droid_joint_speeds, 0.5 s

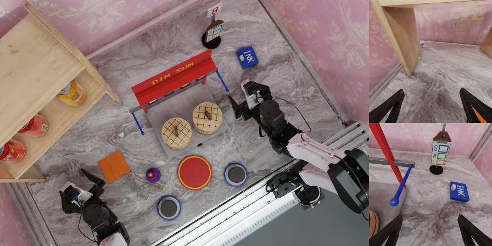R joints 8 75 16 30 8 -1, 341 -285 98, 89 -3 -46, 0 -100 8, 92. L joints 1 94 14 63 -16 -4, 364 357 96, 92 29 -27, 30 -95 -2, 94. Camera 186 39 1144, 15 -9 -98, -51 -86 0

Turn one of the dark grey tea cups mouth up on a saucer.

[0.76, -0.59, 0.34, -1.48, 0.06, -0.09, 0.14, 0.00, 0.00, 0.00, 0.00, 0.00, 0.00, 0.00]
